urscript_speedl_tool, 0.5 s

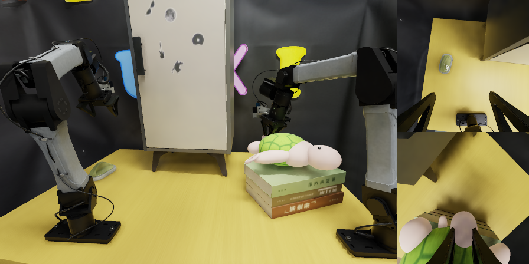R 275 225 721, -16 95 27, 87 1 49, 27. L -378 101 730, 3 87 49, 99 2 -10, 92. Camera 414, -1 26 97, 100 5 0

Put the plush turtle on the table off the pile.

speedl(in_tool([0.001, 0.000, 0.000, 0.01, 0.00, 0.00]), a=5) # right
rq_move(255) # right
speedl(in_tool([0.000, 0.000, 0.000, 0.00, 0.00, 0.00]), a=5) # left
rq_move(0) # left
